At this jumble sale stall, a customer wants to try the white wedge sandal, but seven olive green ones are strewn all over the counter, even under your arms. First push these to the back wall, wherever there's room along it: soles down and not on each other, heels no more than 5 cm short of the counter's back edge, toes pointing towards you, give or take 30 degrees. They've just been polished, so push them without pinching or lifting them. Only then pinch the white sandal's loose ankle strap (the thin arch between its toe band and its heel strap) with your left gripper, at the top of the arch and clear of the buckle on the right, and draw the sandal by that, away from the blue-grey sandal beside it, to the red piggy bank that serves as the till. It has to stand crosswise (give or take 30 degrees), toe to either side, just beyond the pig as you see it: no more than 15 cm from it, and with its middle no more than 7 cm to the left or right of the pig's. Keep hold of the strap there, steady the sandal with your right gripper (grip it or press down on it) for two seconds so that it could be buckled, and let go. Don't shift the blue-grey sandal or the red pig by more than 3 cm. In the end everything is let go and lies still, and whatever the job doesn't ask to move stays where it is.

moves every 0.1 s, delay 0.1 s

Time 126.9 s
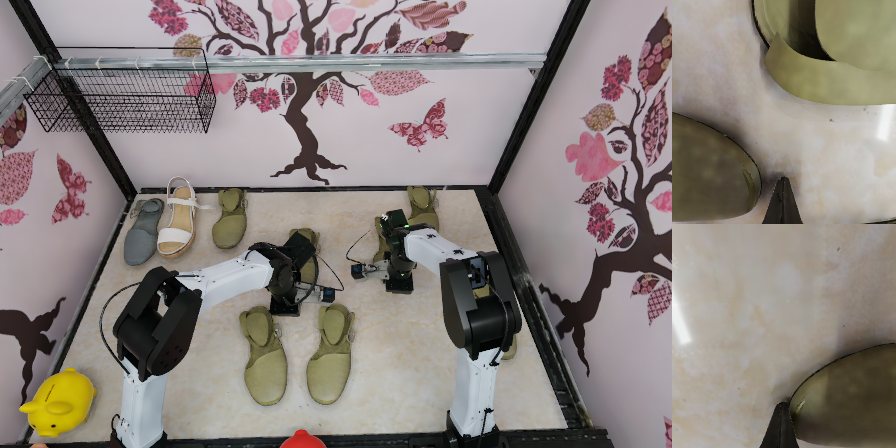C550 R542719380496599515503485599000 L477719363512599512498512401000

R509498545507498500500 L501504524
R505497532506498500500 L501501524
R504497532506495500500 L500500530504504499500
R503498536507491499500 L499500531505507500500
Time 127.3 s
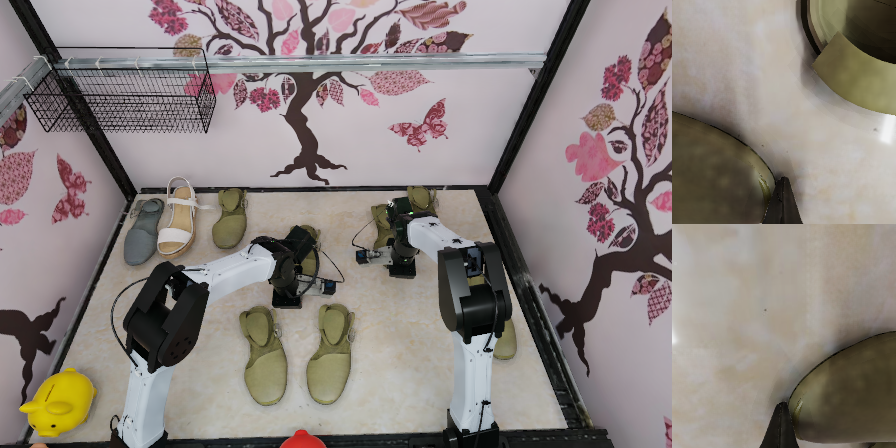C550 R545720392496598519503481598000 L477720369512598513500513401000

R501498531506492499500 L501500525504507500500
R501498534508492499500 L502500530506506499500
R499498536509492499500 L503499533507506499500
R497497542510492499500 L506498542509504497500
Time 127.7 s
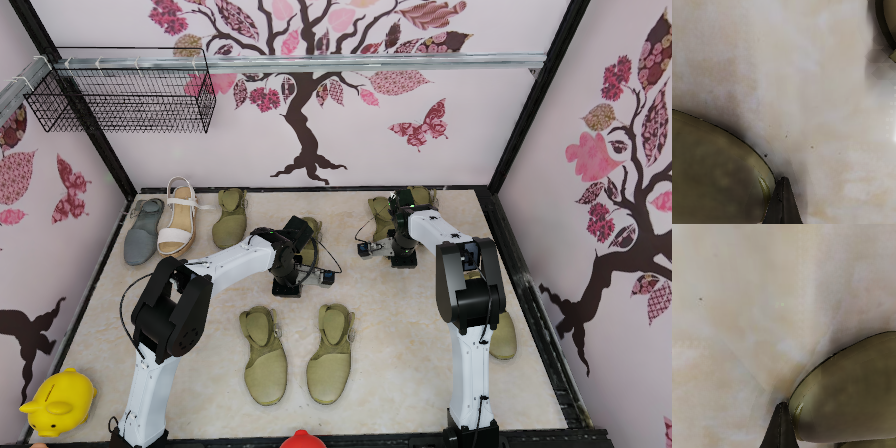C550 R546720401495597524496476597000 L477720378513598516496517402000

R497497543511493500500 L507497547510502496500
R498486525509503503500 L508497548511500495500
R499475509508513506500 L511496548512498494500
R499465498507520509500 L513498548513497493500
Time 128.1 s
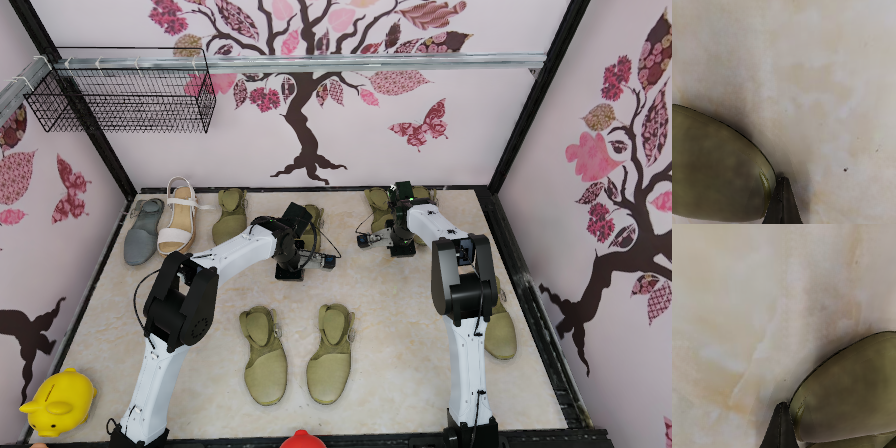C550 R546720410494595530493470595000 L479720391517596524498525403000

R499455494508525511500 L514498549513495492500
R503451489507527512500 L512497546514495492500
R506453484506529512500 L509499544513495492500
R512467477502529511500 L504485525510494493500
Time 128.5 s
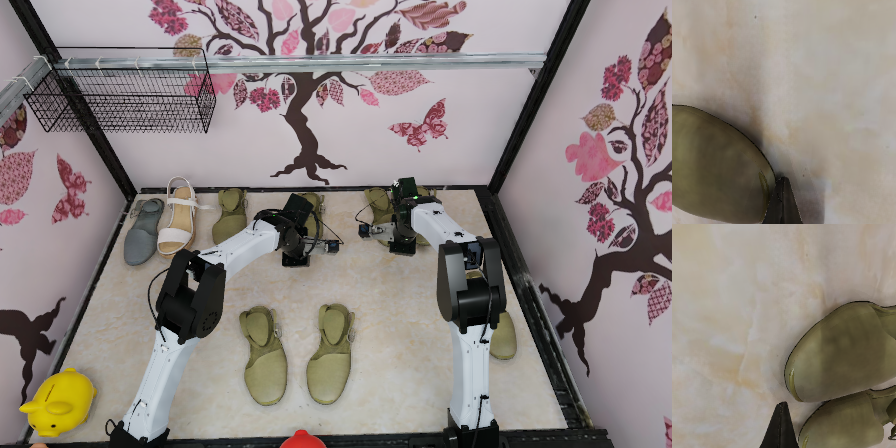C550 R546712408494594534515467593000 L482720404522591535503535406000

R516480471498530511500 L502472511507493493500
R517488471497528510500 L500462494503492493500
R516491473497526509500 L499451484502491493500
R512489478499522507500 L500445482503492493500
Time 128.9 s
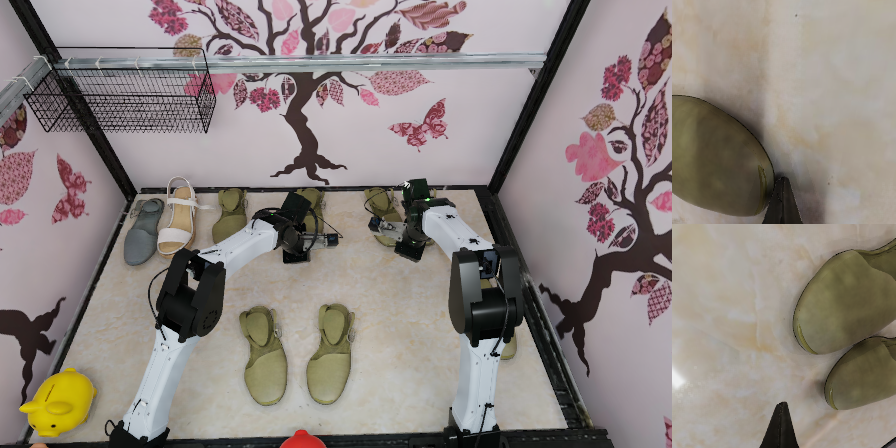C550 R552708400496594533542472586000 L482719406523590538511536407000

R510488480500520507500 L500452473500492494500
R510487481501520506500 L500467463496493497500
R512488479501520506500 L500482452492494499500
R508488486502515505500 L501489463494496500500
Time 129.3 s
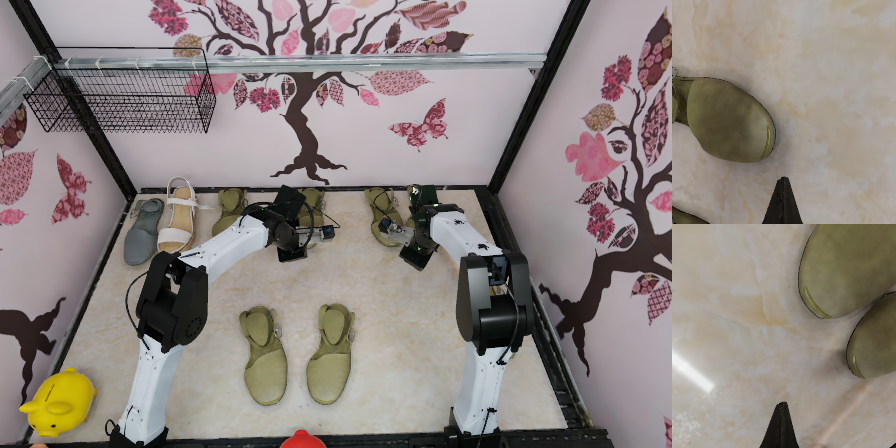C550 R556708393498595530559477578000 L480708399524590538521533408000

R509489486502515505500 L499489463494496500500
R509489485502516505500 L498487462495495499500
R511490481501519505500 L496486454495494499500
R507489487502515504500 L500484465498496499500
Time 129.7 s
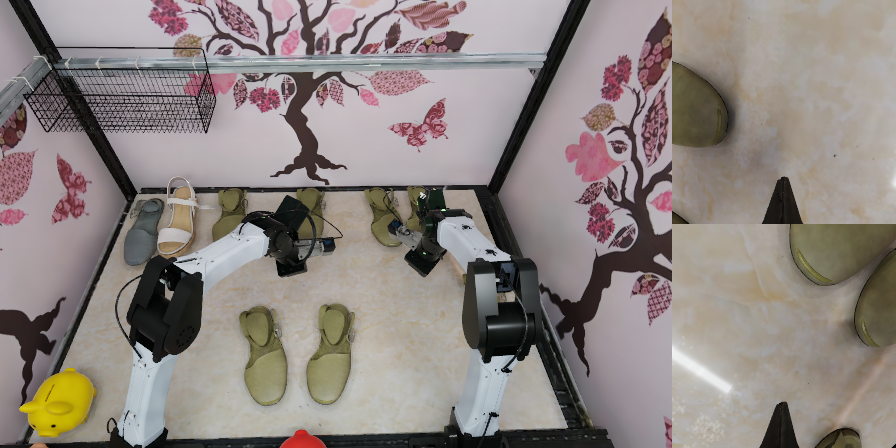C550 R560707388499596528570481569000 L479709386521593529524524406000

R507489487503515504500 L501483466498496499500
R509491484502516505500 L500486465498495499500
R512492480502518505500 L495490455496495500500
R509490488503514504500 L497489466498496499500
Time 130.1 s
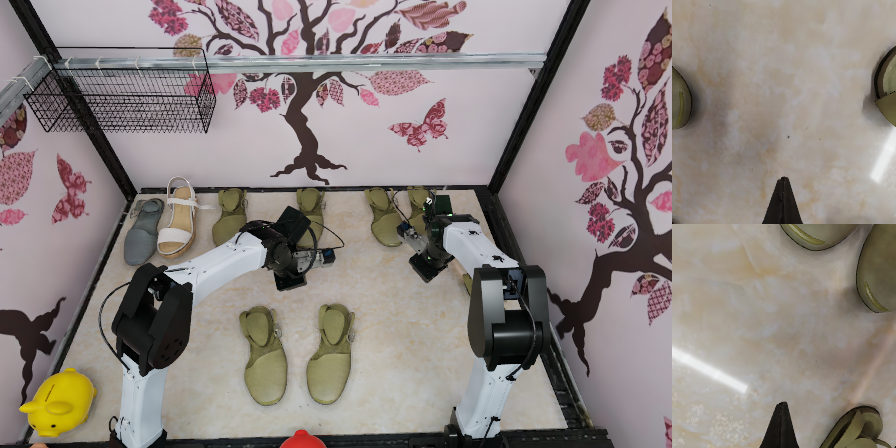C550 R563707383500597526580484558000 L479708375520595524528518406000

R508490488503515504500 L498487467499496499500
R508491486503516504500 L498488465499496498500
R510493480503518505500 L496490456498496499500
R508491486504514504500 L499489466
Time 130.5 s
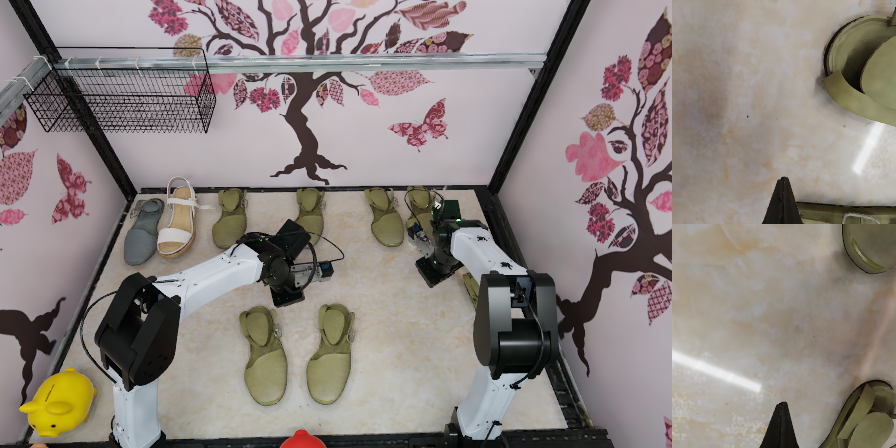C550 R567707377501597524589488544000 L478708361518597519532513406000

R508490488505515504500 L499489467500497498500
R508491488505516504500 L497492465500497498500
R510493483504518505500 L495494456499497498500
R507493489504514504500 L499491468501498497500
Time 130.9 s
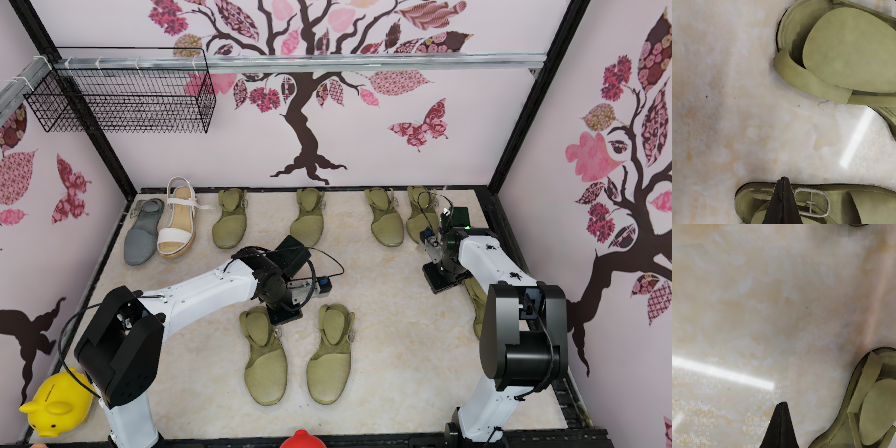C550 R570707373502597524594490533000 L477707351517597516534510406000

R507492490505515504500 L500490470502498496500
R507493487505516504500 L498492467502498496500
R510494482504518504500 L496495458501499497500
R508493489505514503500 L500494469501499497500
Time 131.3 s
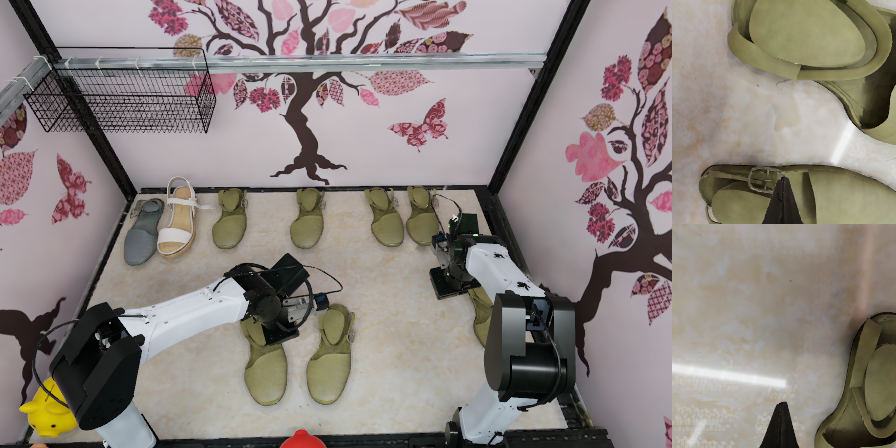C550 R573707368503597524598492519000 L476707340518597515535507407000

R508493490505514503500 L500493471502499496500
R508495487505515503500 L498495467501499496500
R511495483505518504500 L495497457501500496500
R508494489505514503500 L499495469501501496500
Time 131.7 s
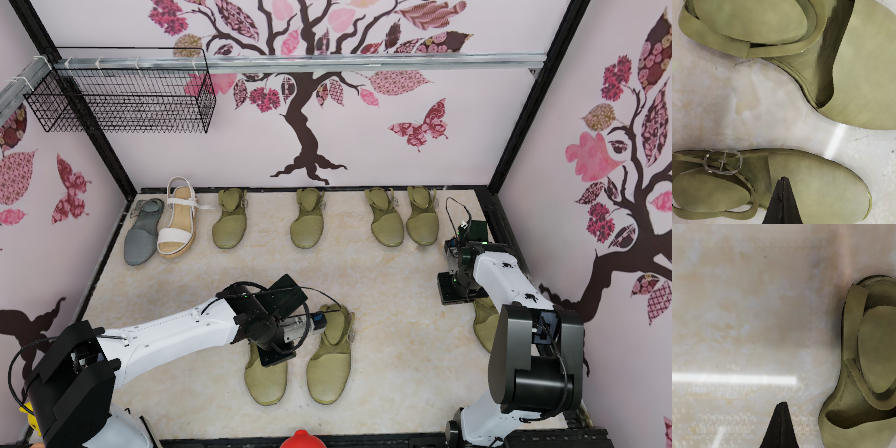C550 R577706363505597523600494505000 L476706329519597513535506406000

R508493490506515503500 L499495470501501496500
R507495488505516503500 L497497468501501496500
R510497483505518503500 L494499457500503496500
R507495489505514503500 L497497468501502496500
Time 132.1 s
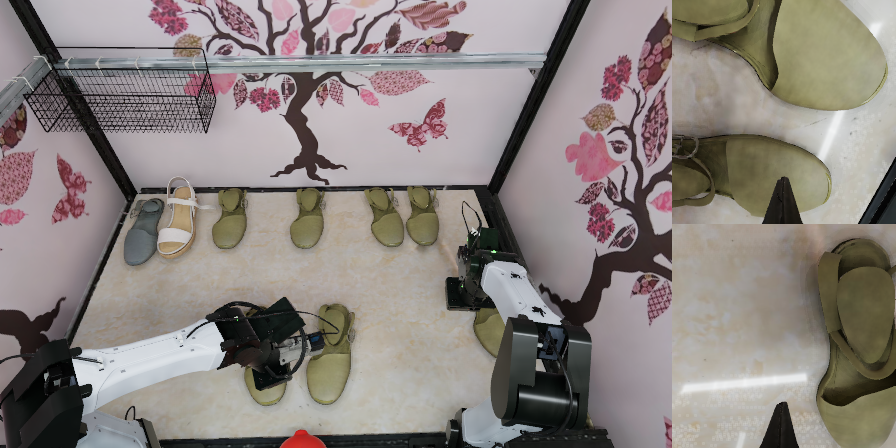C550 R580706358506597524599496490000 L475706317522597511532504405000

R508496488506514503500 L497497471500502496500
R509496486505516503500 L496499467500503497500
R511497482505518503500 L494501458499505497500
R513496479506522503500 L495512460497504501500
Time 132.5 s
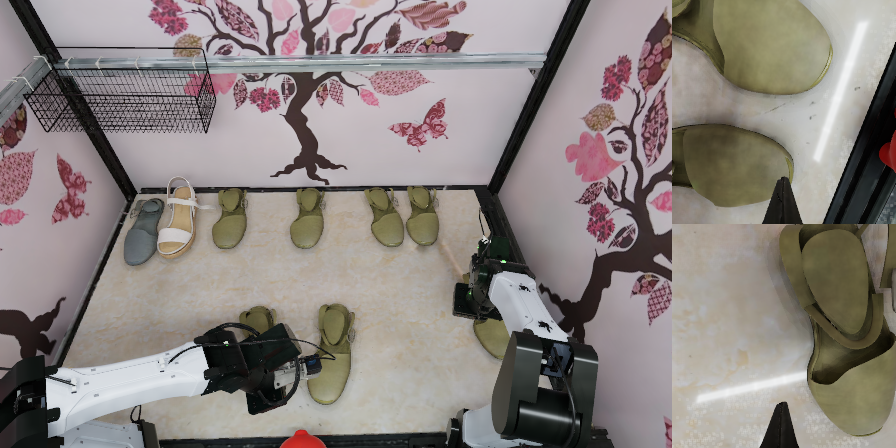C550 R584706352508597524596499473000 L475706304525596509526502404000

R515497475506524504500 L493524469495500506500
R517498472505527504500 L492534487495495511500
R518498472505528504500 L492537501495493512500
R517499471504528504500 L494529511497492509500
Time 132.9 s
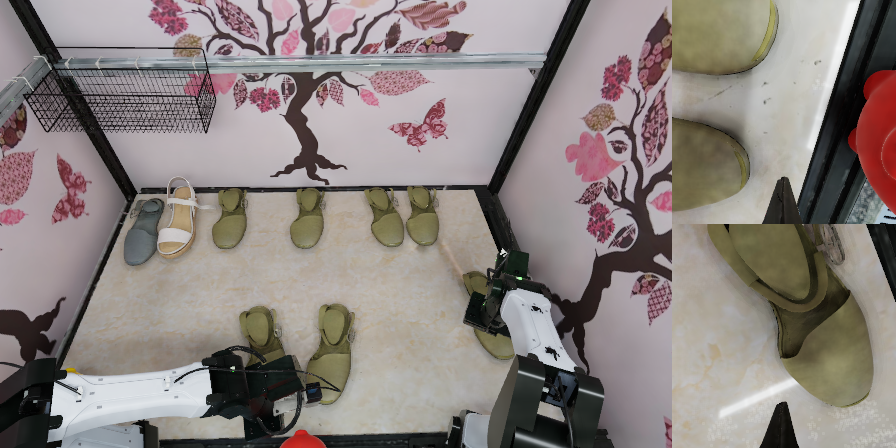C550 R591705344512596525586502450000 L473714297514599502527498404000

R517500470504528504500 L495520515499492505500
R516500470504528504500 L498509511501495501500
R516500470504528503500 L501503507
R516500470504528503500 L502500503
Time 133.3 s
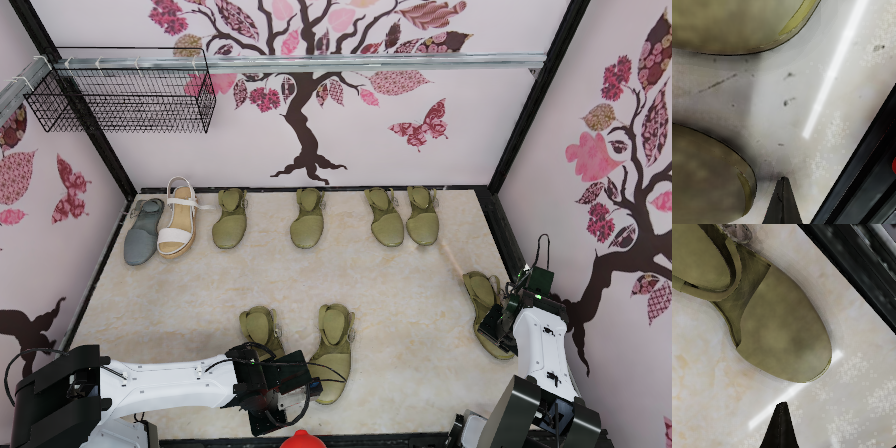C550 R597705335515596523571506429000 L471719300509600501534498406000

R516501470503527503500 L501500503
R516504471502527503500 L501500502
R515506471502527504500 L500500502
R510516479500527503500 L500500502
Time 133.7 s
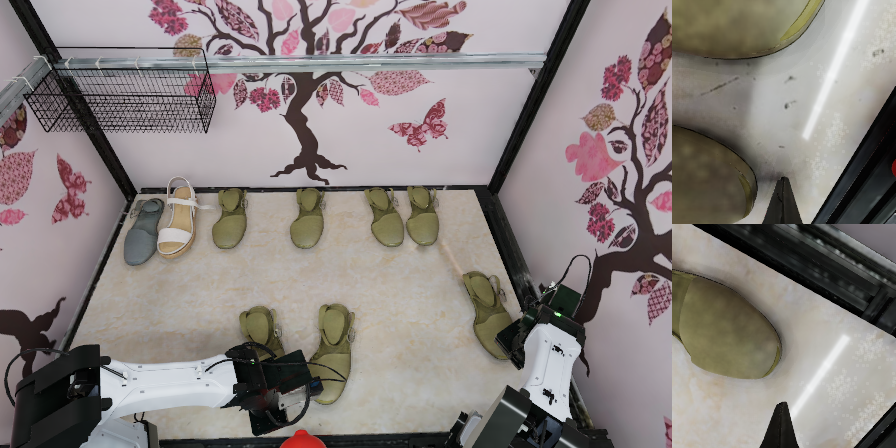C550 R603705325519596519547508412000 L472719301509600501534498406000

R506523487499526502500 L500500502
R502519495499518500500 L500500502
R503518503499514498500 L500500502
R504515509500511496500 L500500502
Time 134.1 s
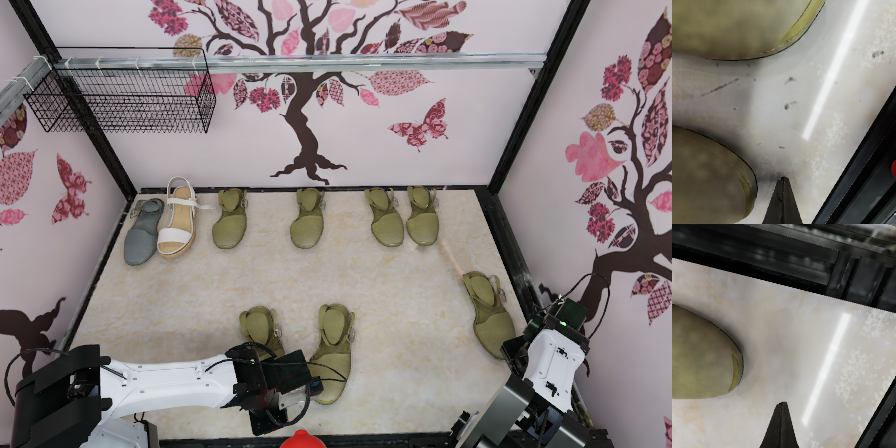C550 R604711320517598511526506404000 L472719301509600501534498406000

R504516511500510496500
R503515509500509496500
R504509507501507496500 L498501500
R504506507501505496500 L498501500
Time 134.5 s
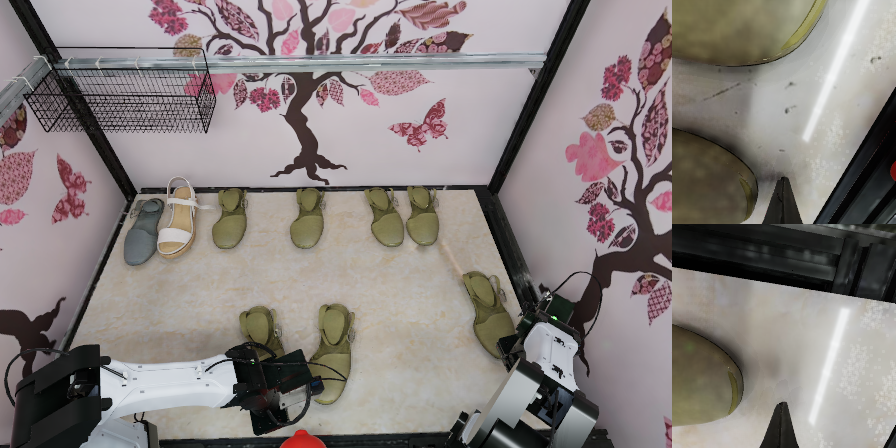C550 R604716322518598507519504402000 L472719301510599501534498406000

R503506507501504497500 L497501500
R502506507500503497500 L497500500
R502506508500502497500 L497500500
R502505509500502497500 L498500500
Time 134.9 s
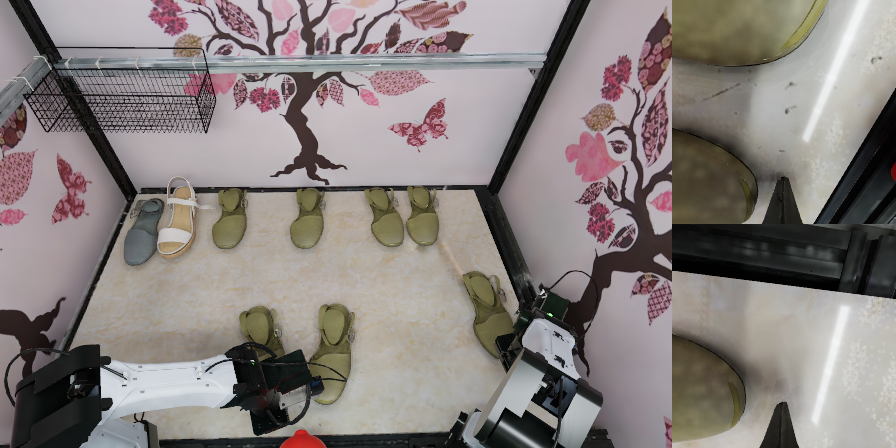C550 R604718324517598505516502401000 L472719301510599501534498406000

R503503509501501497500 L498500500
R504500507502501496500 L497500500
R506497507503501495500 L498500500
R505496506503501495500 L498500500
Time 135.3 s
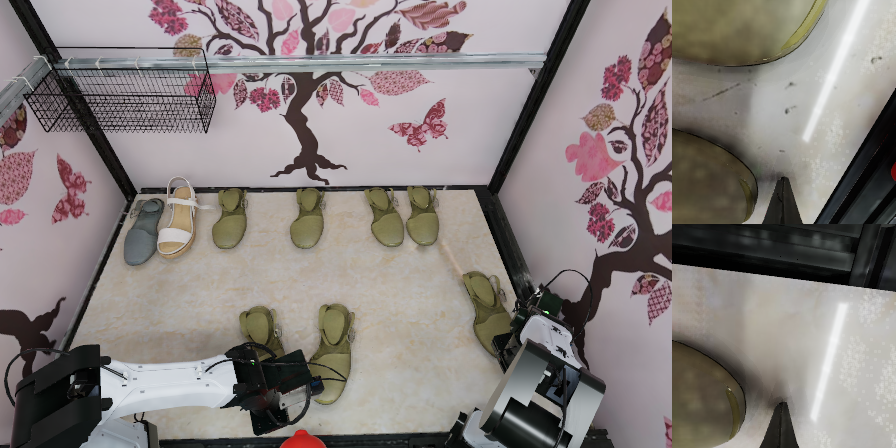C550 R603720324516599503515501401000 L472719301510599501534498406000

R505496505502501496500 L498500500
R504496505502501496500 L498500500
R504496505502501496500 L498500500
R504496505502501496500 L498500500
R504496505502500496500 L498500500
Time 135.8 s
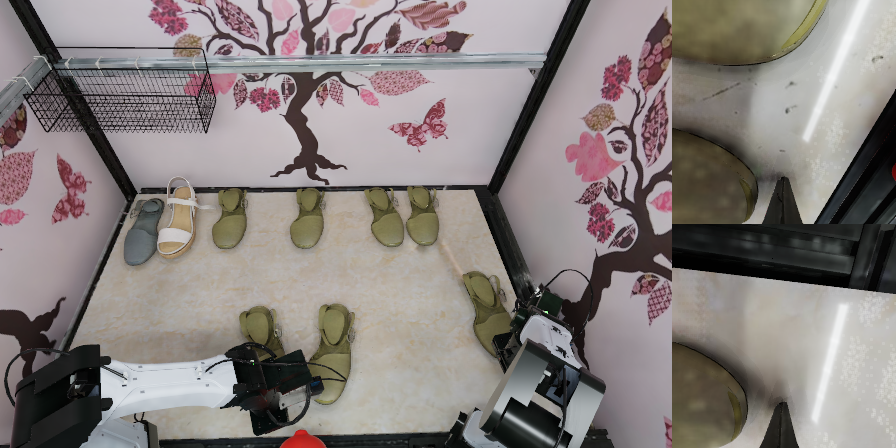C550 R604720324517598503515501401000 L472719301510599502534498406000

R504496505502500496500
R504496505502500497500
R504496504502501497500
R504496505502501497500
R504496504502501497500
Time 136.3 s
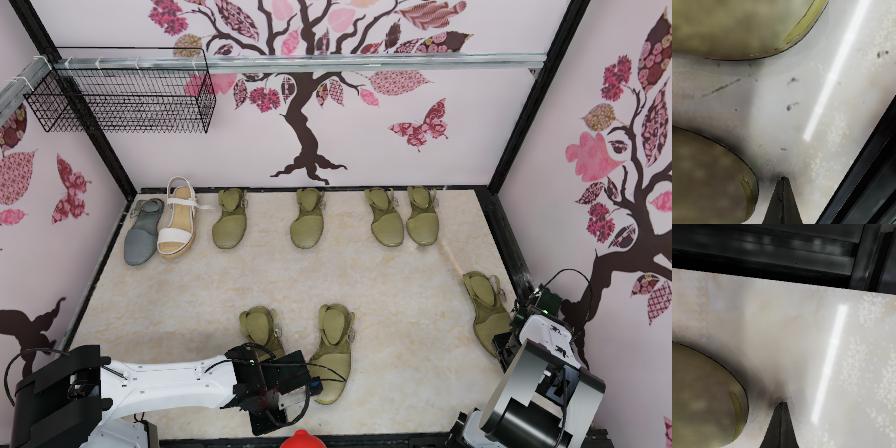C550 R604720325518598503515501401000 L472719301510600502534499406000

R504496504502500497500
R504497505502500497500
R503497505502500497500
R501498514502500500500 L495501510500501501500
R498499522502500504500 L490503520500502502500
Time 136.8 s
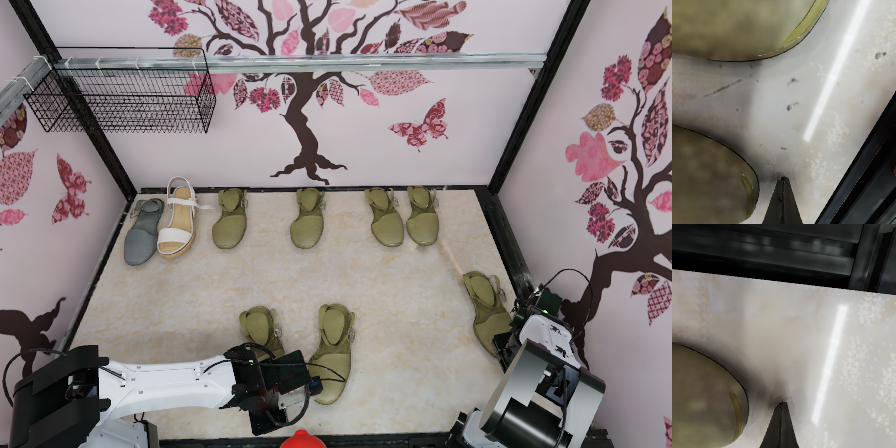C550 R604720325518598503515501401000 L472719301510599502534499406000

R496499534503503506500 L485503530501505502500
R492498540504505509500 L482503534501508502500
R488498543504508509500 L482503535501511502500
R487497544505510510500 L482502535502513502500
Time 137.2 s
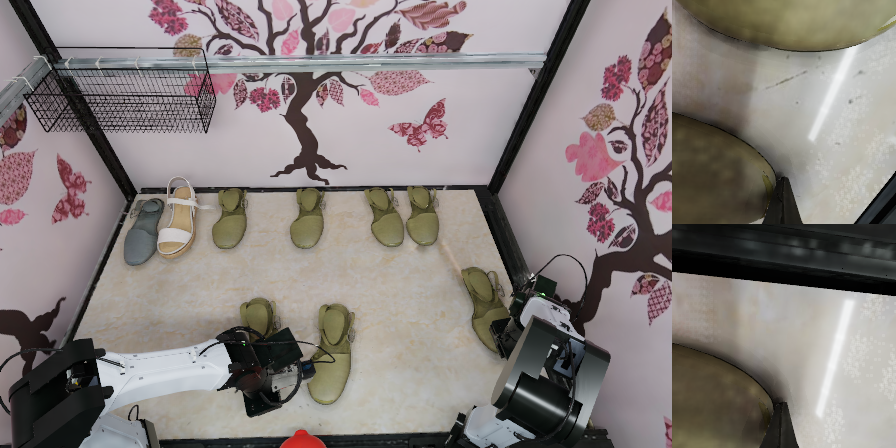C550 R603720334513599503513502401000 L467719310509600503534500406000

R486497543505511508500 L485502536502515502500
R487497542504512506500 L487501537502515502500
R489498528503509504500 L495501527501512501500
R491498526502509503500 L498499527502512501500
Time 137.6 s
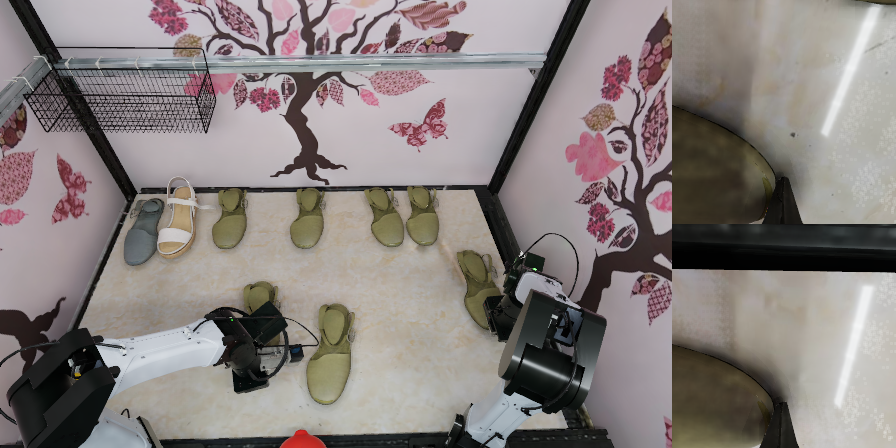C550 R601720348507600506505506400000 L460720321508600504527502404000

R493499523502509503500 L498499525501512501500
R493498527502508502500 L498499527501511501500
R494499520502506502500 L498500521501508500500
R495498511502504501500 L499500516500507500500
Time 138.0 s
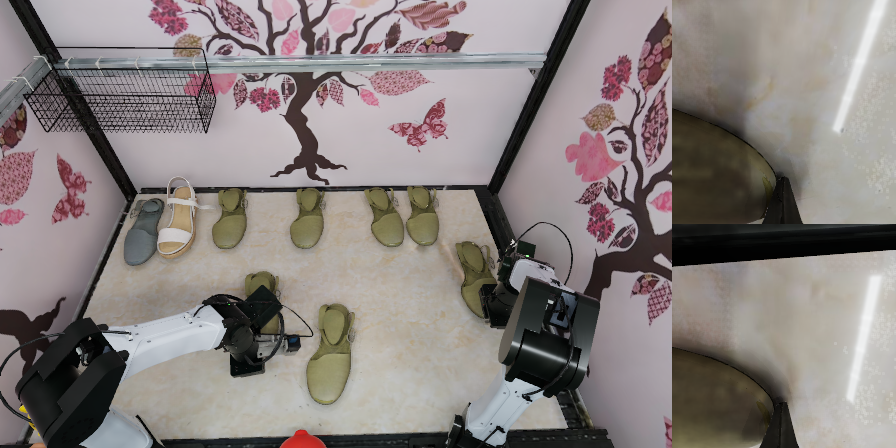C550 R599720355506600506498506400000 L458719328507600505519504402000

R497499505501503501500 L500500514500506500500
R497499503 L501500516500505500500
R497499503 L502500515500505500500
R497499503 L502500514500505500500
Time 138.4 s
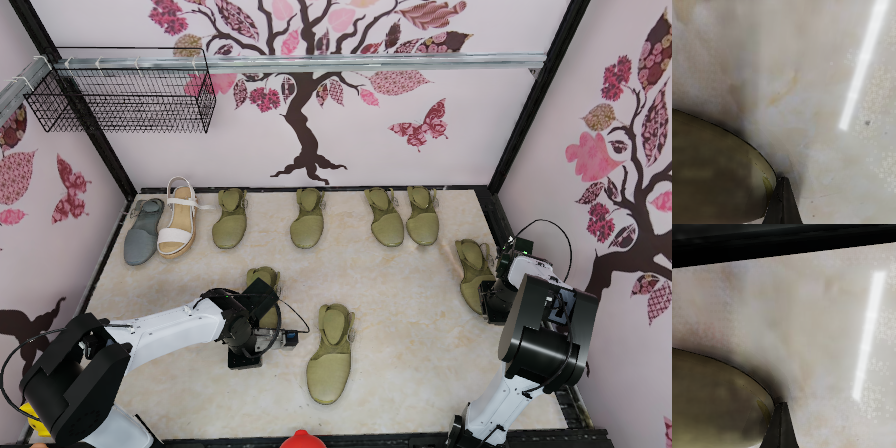C550 R599720357506600507495507400000 L456719332507600506515505401000

R497499503 L501501513500504500500
R497499503 L501501514500504500500
R497499503 L501501513500503500500
R497499503 L502500510
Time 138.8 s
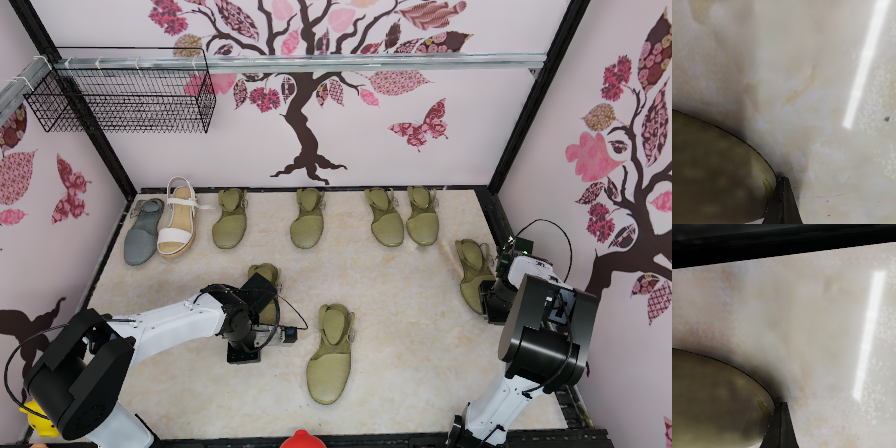C550 R599720357506600507495507400000 L456719335506600506512505401000

R497500502 L503500507
R498500502 L504500506
L504500506
L504500506
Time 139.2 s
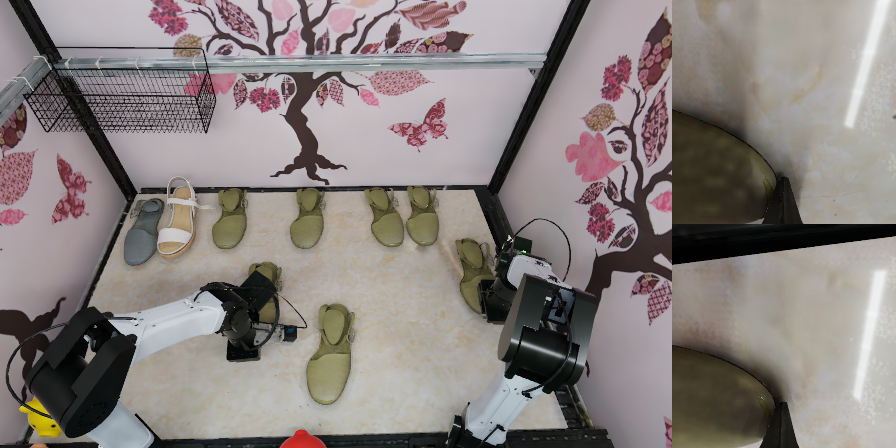C550 R599719357506600507495507400000 L455719336506600506511505401000

L504500506
L503501505
L502501504
L501501502
hold
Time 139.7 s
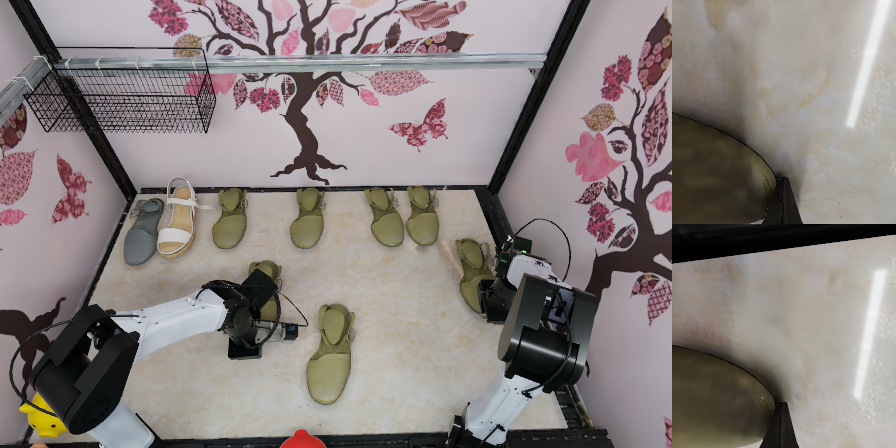C550 R598719357505600507495507400000 L456719337506600506510505401000

hold
hold
R498499512501495500500 L501500513500504500500
R497499524502490499500 L500500524500508500500
R496499537503488498500 L500499536501511501500
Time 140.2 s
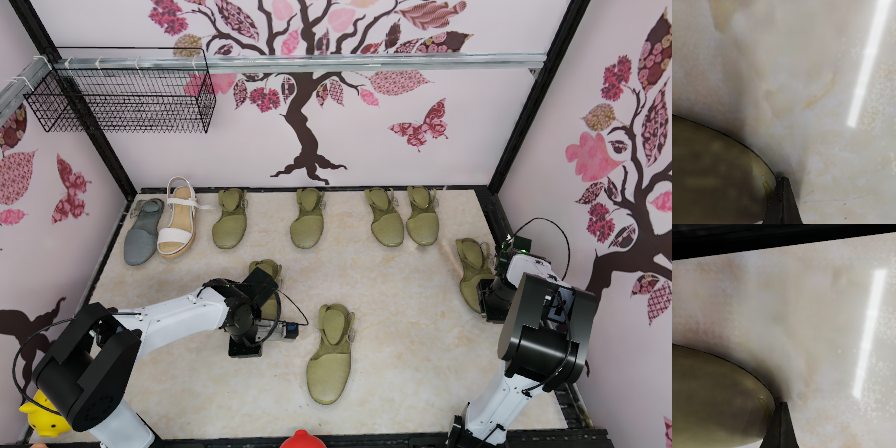C550 R598719359505600507496507400000 L456719339506600506509506401000

R496499542503488498500 L501499539502513501500
R497499543504498499500 L502499538502510500500
R498499542504508501500 L501500538501505500500
R499499526502509501500 L500501524
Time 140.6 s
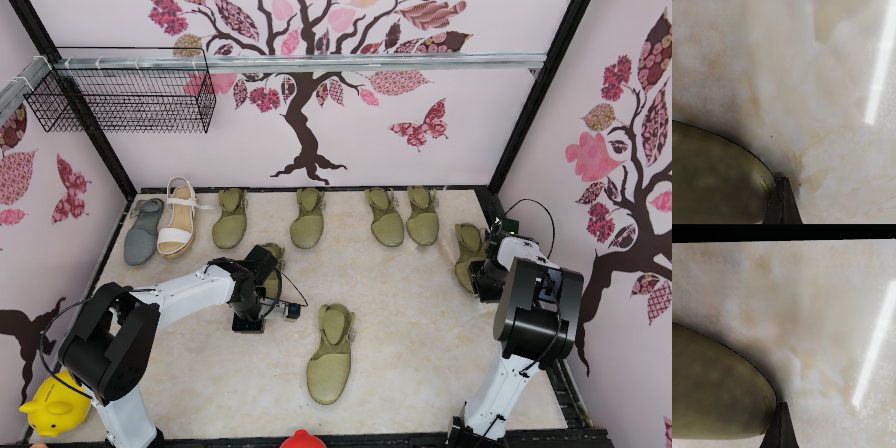C550 R597719373506599512504511401000 L456719353507599509501509400000

R500500522502512502500 L500501521500500500500
R500500519502512502500 L500501517499499500500
R501501522503512502500 L500501521500498499500
R501501516502509501500 L500502515
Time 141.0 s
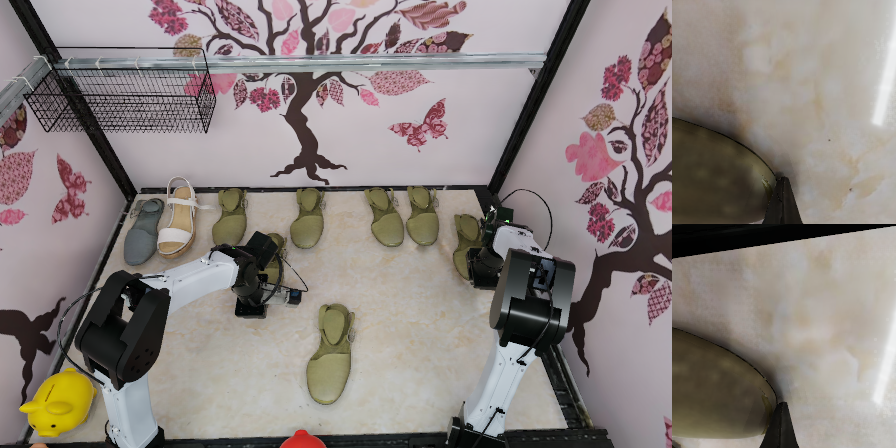C550 R596719382505599514494515401000 L457719362507599511501511401000

R501501507501506500500 L499502511499498499500
R501500502500504500500 L501502509499499499500
L502501511500499499500
L501502509
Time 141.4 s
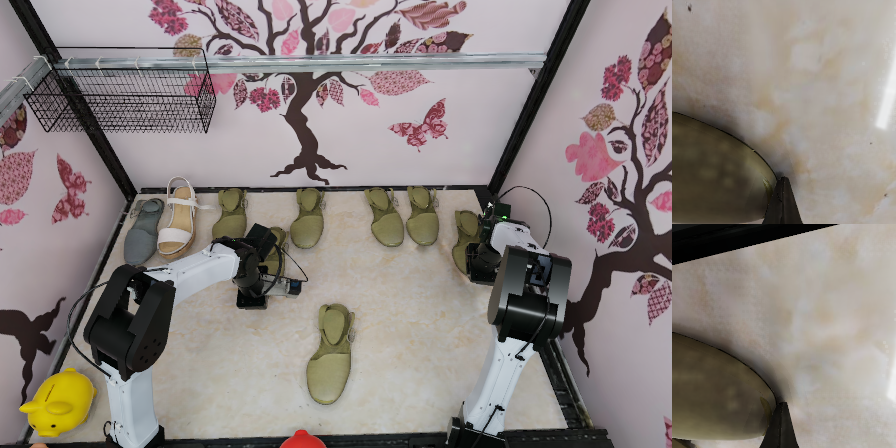C550 R596719385505599515488516402000 L456719367508599512504512401000

R502501499 L501502507500499499500
R502501499 L501502507
R502501499 L501502507499498499500
R502501499 L501502508
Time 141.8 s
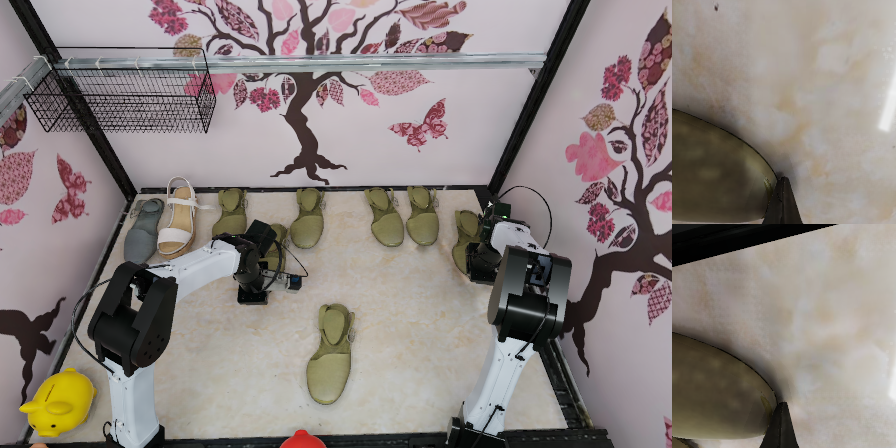C550 R596719385505599515487516402000 L456719370508599513505513401000

R502501499 L500502505
R502501499 L500502500
R501501499 L500503497
R501501499 L501503496
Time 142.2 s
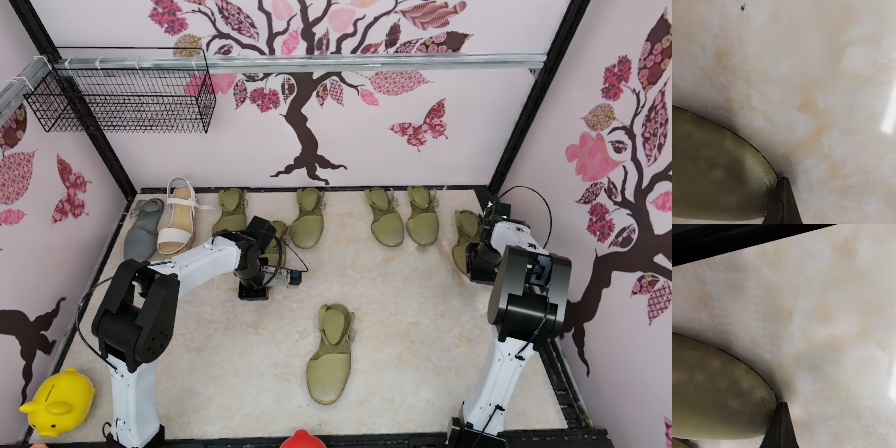C550 R596719385505599515487516402000 L456718373508599514506514401000

L501503496
L501503497
L501503496
L501503496
L501503496
L501503496
L501503496
L501502497
L501502497
L501501498
L501500498
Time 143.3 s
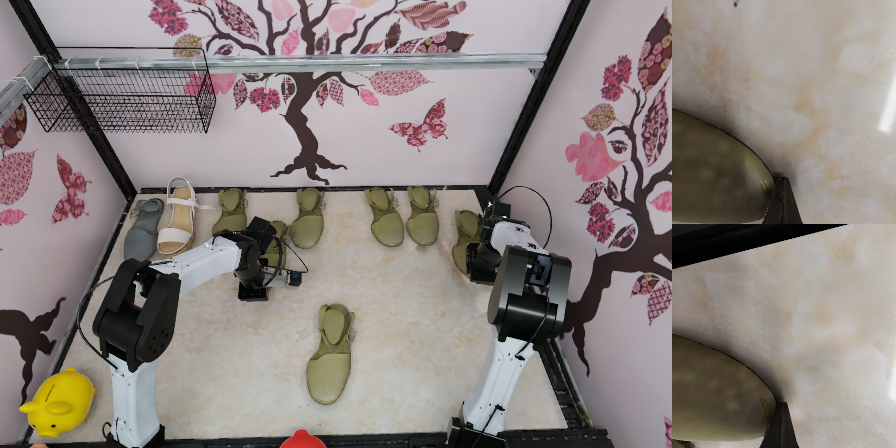C550 R596719385506599515487516402000 L456719372508599513506512401000

hold
hold
hold
hold
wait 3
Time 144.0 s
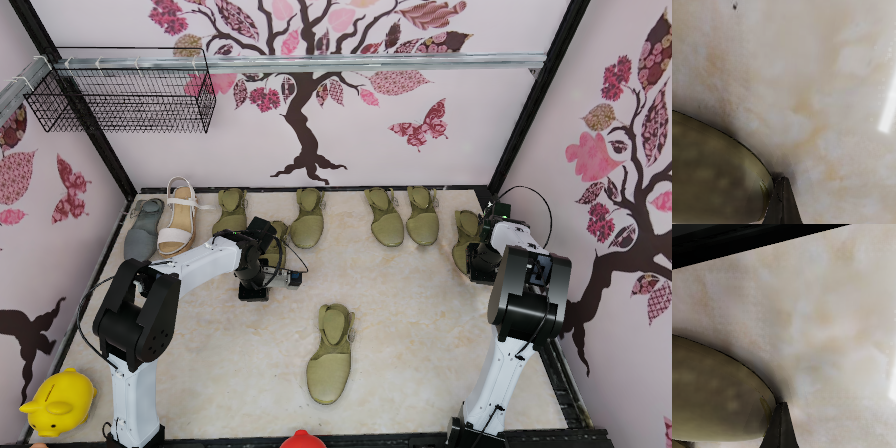C550 R596719385506599515487516402000 L456719372508599513506512401000

hold
R505501510502503500500 L497500499501507501500
R511501520503507500500 L494501498501514503500
R517500533506510497500 L489501499501521504500
R520496540509512493500 L484501500502524505500
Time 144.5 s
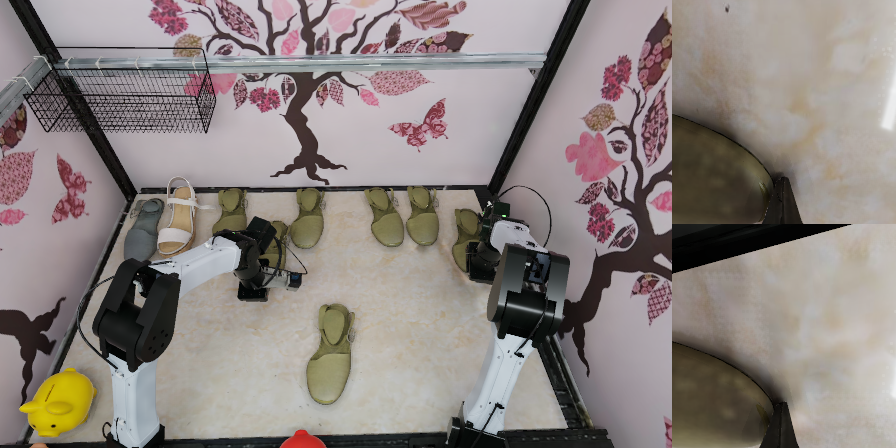C550 R597720388506599515484516403000 L456719372508599512500512401000

R519496536509505486500 L486501499501519504500
R518496531507498481500 L491500498501513503500
R515497529506492478500 L504497509503503500500
R515497529505489477500 L513497519504495498500
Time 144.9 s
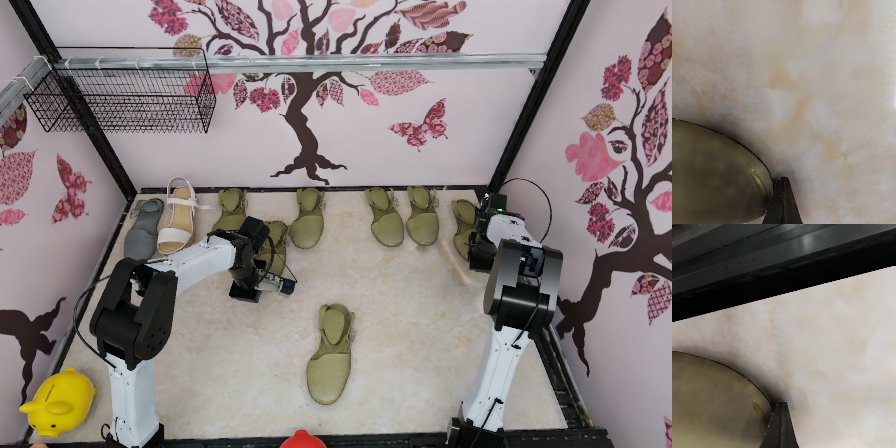C550 R602720397518596520482524404000 L452720373507599511485512402000

R516497530505487478500 L520496532505487495500
R517497529504487480500 L523498541505481494500
R514498523503490485500 L518500529503485495500
R513498522502490486500 L515500528504485495500
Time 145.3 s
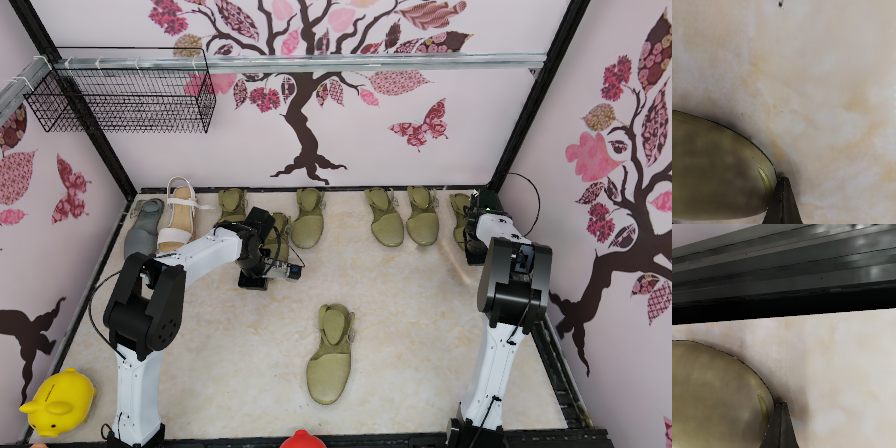C550 R605720404533591526498528404000 L457719383510598516496517401000

R512498523502488485500 L513500530505484494500
R512499529502485484500 L512499540507484493500
R511499533502482484500 L510499546508485493500
R507486522501479490500 L505498547509488494500
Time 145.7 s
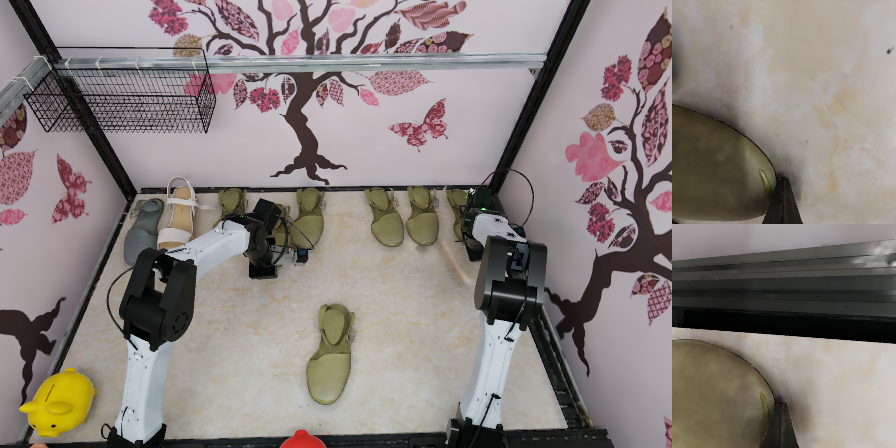C550 R608720409541586531512528405000 L461720391512597521511520403000

R504473508499476495500 L499498549510489494500
R499461494498475502500 L494497545511492495500
R495449487499474507500 L494498541511494496500
R489449481500475511500 L497485524510497497500
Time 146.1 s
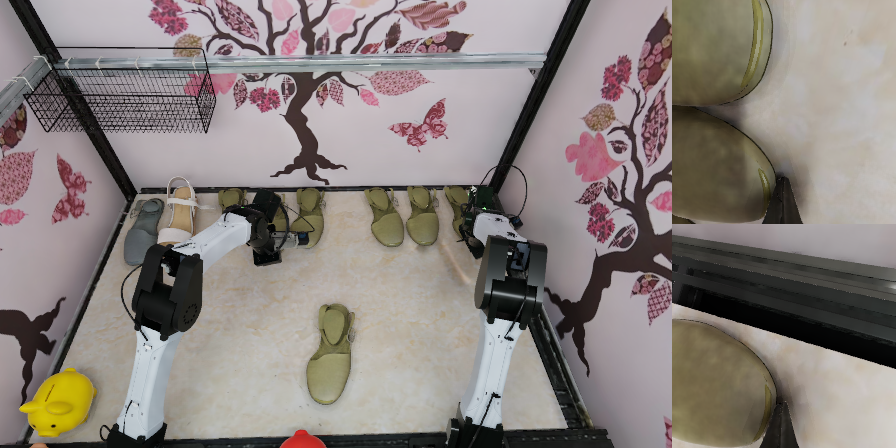C550 R608718411537586535533523409000 L460720403514595529522526406000

R481457477500476514500 L500473511509498497500
R471475472496476510500 L499462496507499497500
R465489469493476506500 L497450487507498497500
R468493472493479502500 L497447487507499497500
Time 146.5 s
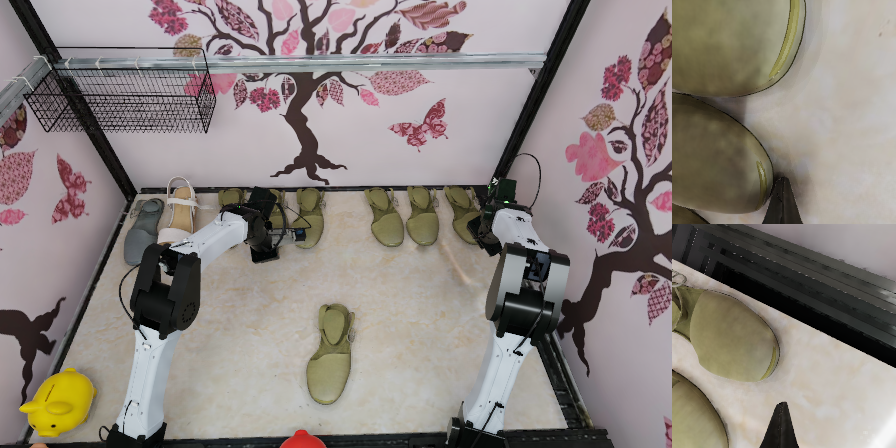C550 R604707405521590539548525416000 L459718404514594531524527407000

R469490474495479500500 L494451480505498498500
R467485475497478498500 L490463471502498499500
R471483478498480498500 L489477468
R470483477499479497500 L488481468498498501500
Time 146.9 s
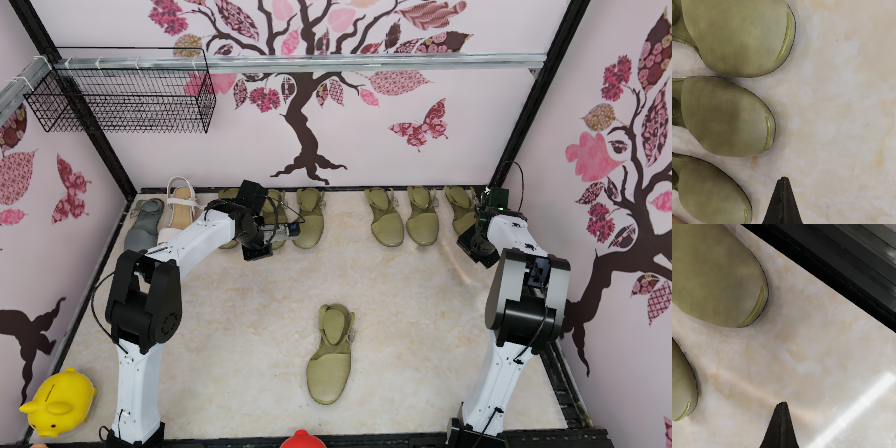C550 R596709395514594532562517424000 L456706398515593534526530408000

R468485475499478497500 L489481470498498501500
R473488477499481498500 L491483475
R471486477500480498500 L491483477499499501500
R470487476500479498500 L492484479
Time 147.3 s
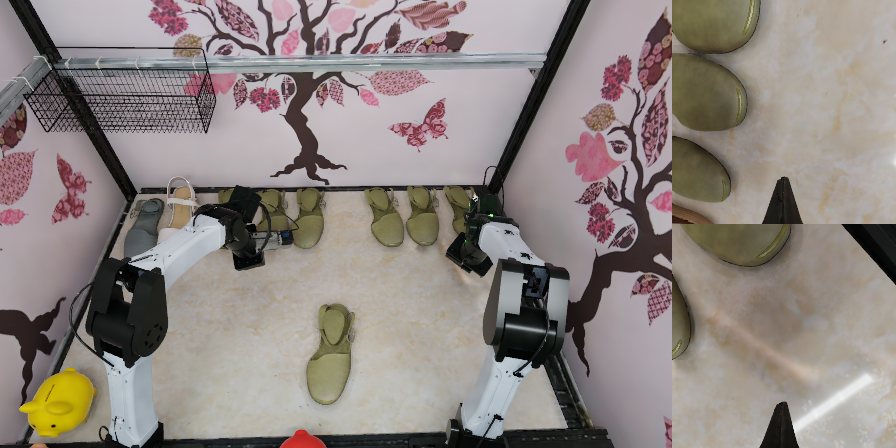C550 R587708387511595530576511436000 L453704389514594530527525407000

R474488477500481498500 L493487483500499500500
R471488477501480498500 L495488489
R470488475502478498500 L498489496
R473490477502481498500 L499491498
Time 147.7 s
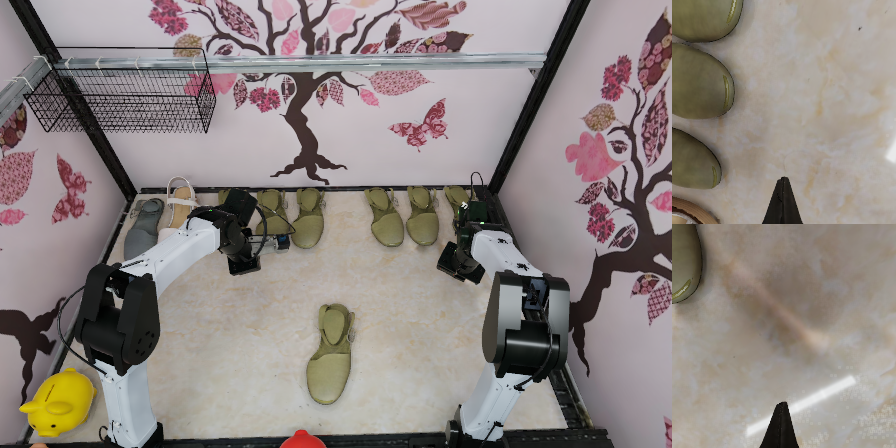C550 R580707379509596528586507450000 L452702384513595528527523407000

R471489477503480498500 L499490499
R470489477503479498500 L499490499503499500500
R474491478503481499500 L499490499503499500500
R473491478503480499500 L499490499503500499500
